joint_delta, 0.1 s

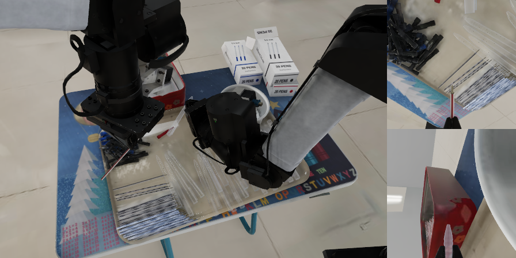R joints 52 120 39 63 28 88, 346 4 55, 89 37 -27, -18 -28 -94, 9. L joints -44 93 73 -72 0 -12, 200 114 123, -2 2 -100, -54 -84 -1, 2. Camera -72 42 491, 63 -7 -78, -7 -100 4

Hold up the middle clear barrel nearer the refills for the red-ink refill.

R503499516595516512491 L500532545499501485498
